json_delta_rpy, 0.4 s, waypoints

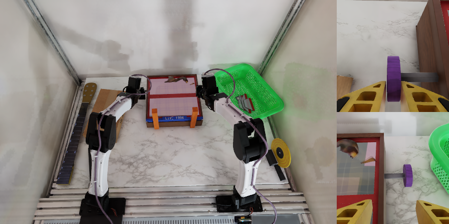R 555 -195 146, 77 -2 -64, -2 -100 2, 44. L 602 178 77, 73 -1 -69, 0 -100 1, 12. Camera -104 1 986, 52 0 -85, -2 -100 -1

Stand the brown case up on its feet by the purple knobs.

{"right": {"position": {"x": 21.1, "y": -33.7, "z": -41.9}, "rotation": {"roll": 1.1, "pitch": 3.7, "yaw": 2.9}, "grip": 0.48}, "left": {"grip": 0.00}}
